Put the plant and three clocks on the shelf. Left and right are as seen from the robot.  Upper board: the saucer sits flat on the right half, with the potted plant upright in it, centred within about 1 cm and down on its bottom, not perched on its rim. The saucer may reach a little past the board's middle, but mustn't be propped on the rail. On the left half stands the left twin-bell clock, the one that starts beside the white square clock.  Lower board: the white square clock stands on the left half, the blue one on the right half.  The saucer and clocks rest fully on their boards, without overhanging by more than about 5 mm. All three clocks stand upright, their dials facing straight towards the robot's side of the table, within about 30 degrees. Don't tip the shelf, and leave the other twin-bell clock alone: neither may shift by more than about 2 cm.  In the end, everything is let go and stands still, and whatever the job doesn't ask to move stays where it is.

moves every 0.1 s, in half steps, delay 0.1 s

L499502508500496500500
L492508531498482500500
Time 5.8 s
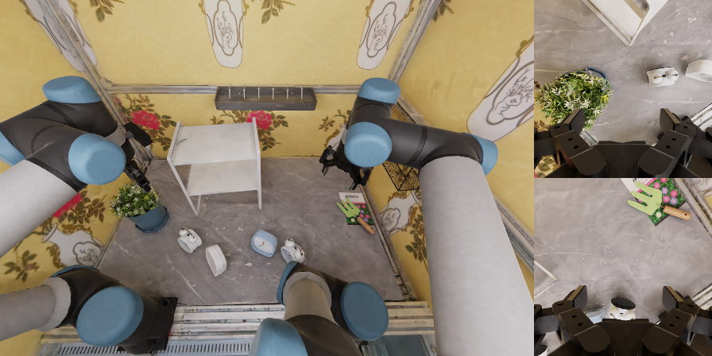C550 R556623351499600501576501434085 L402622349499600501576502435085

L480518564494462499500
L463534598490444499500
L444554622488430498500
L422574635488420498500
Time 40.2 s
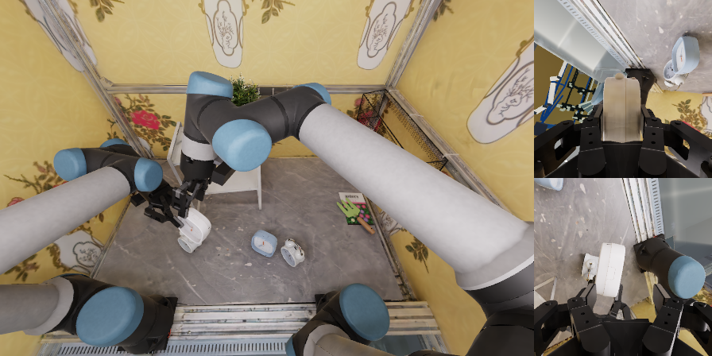C550 R452609320469592475473466410064 L441633323571545446547526584037

hold
hold
hold
L485502508
L442508529498498502490
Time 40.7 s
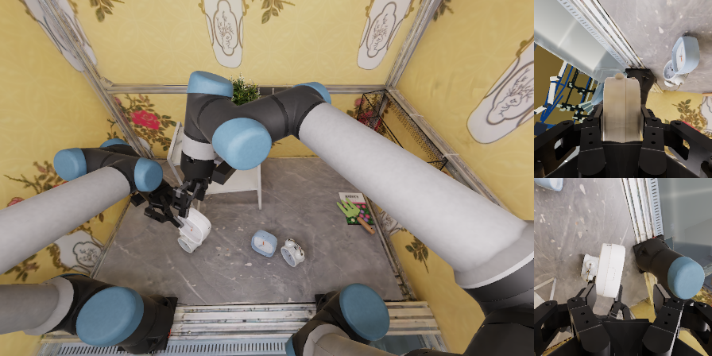C550 R452609320469592474473466410065 L440633324571545446547526584037

L383512547492496501490
L332510551486494496490
L312502534483494488490
L327496516486494482490
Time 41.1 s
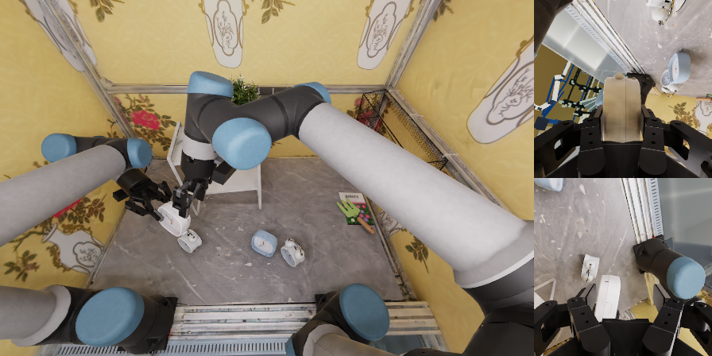C550 R452609320469592474473466410065 L419634331573541445546530584037

L379494501490494483490
L442496499495496491490
L484498498
hold
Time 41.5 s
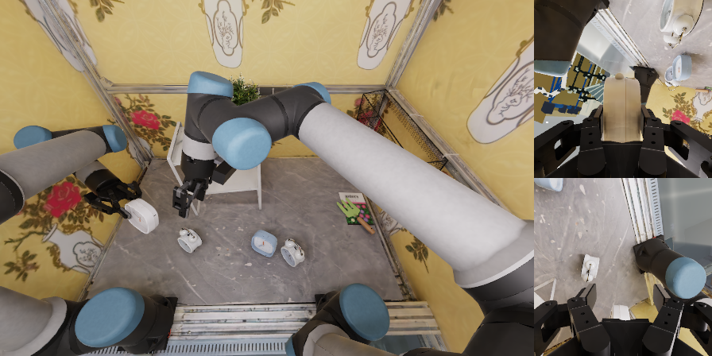C550 R452609320469592474473466410065 L400634331577532446546531583037

hold
hold
L498502528504500501490
L494502594511496506490
L490504674523492511490
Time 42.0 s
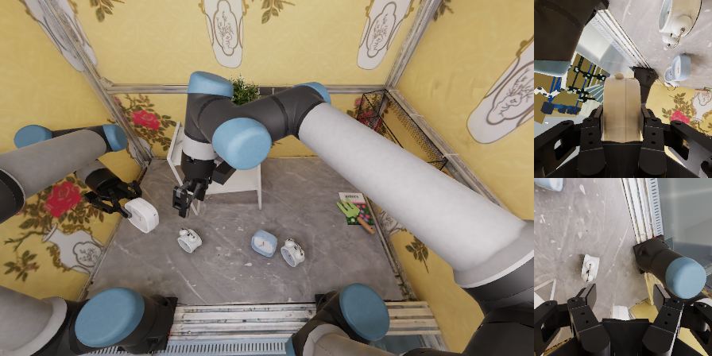C550 R452609320469592474473466410065 L399634337577535447545529584037

L489502724528488514490
L494502721528490514490
L497500661521492509490
L502502579510496503490
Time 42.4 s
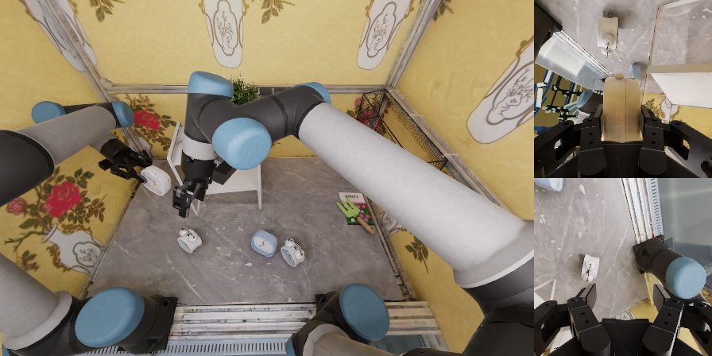C550 R452609320469592474473466410065 L398634370577548458538519590037

L501502520
L502502500
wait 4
L512506504498496498490
L539518513497488494490
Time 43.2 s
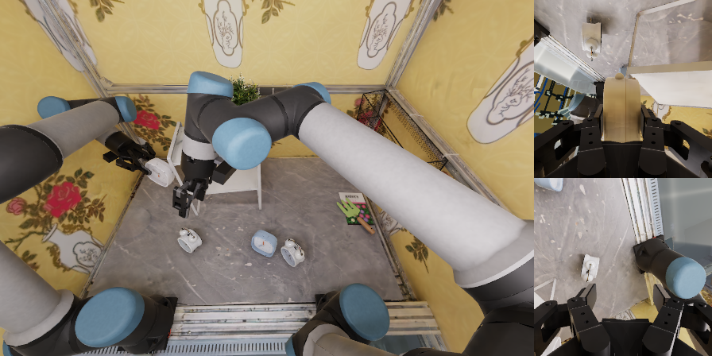C550 R452609320469592474473466410065 L398634376577549460537517591037

L572534523494478487490
L601542529491470479490
L611540528489466472490
L612532523488464470490
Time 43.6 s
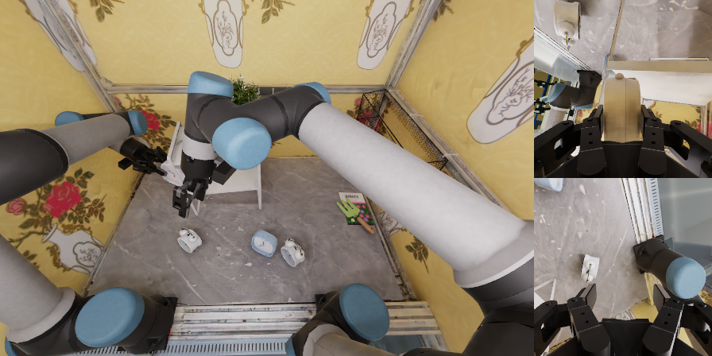C550 R452609320469592474473466410065 L413641381588538471523519596037

L597524513485468472490
L576512504487474476490
L546504500492484483490
L522498499497492492490
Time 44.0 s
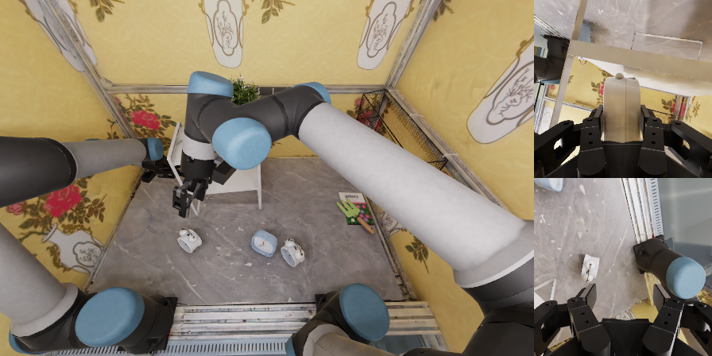C550 R452609320469592474473466410065 L427645383596523484510523597037

L506496499
hold
hold
hold
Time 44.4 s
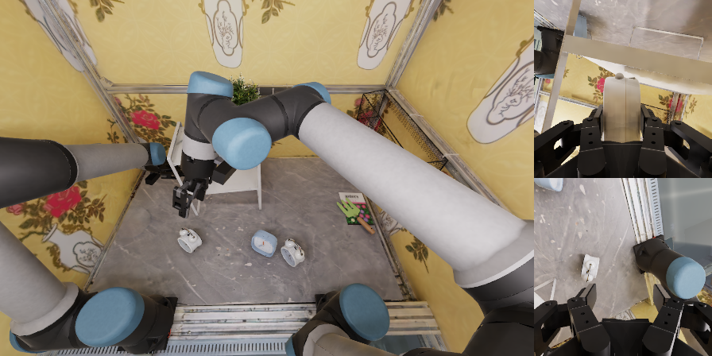C550 R452609320469592474473466410065 L429645382597520486509524597037

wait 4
L502502500
hold
L504504501
L504504501
L504506501
